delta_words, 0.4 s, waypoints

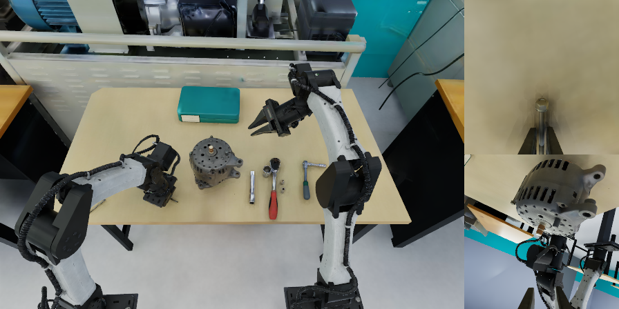R 73 600 501, -78 63 -3, 34 37 -87, 18. L -200 830 400, 7 99 14, 40 -16 90, 9. Camera 844, 2 82 57, 100 -2 0

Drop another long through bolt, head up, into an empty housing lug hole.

R right 0 tipaway 0 open 1 L left 1 up 12 near 2 tipaway 2 tipright 1 close 9
